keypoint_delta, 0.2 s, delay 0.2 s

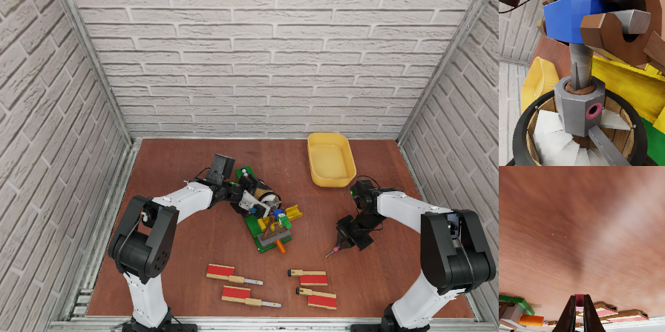R 290 863 383, -32 94 -11, 55 9 -83, 10. L 45 773 500, 82 55 18, -37 74 -56, 71. Camera 901, 0 77 63, 100 0 0

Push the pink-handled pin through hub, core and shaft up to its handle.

R483461521478481552463490569 L500500500515469524484531476
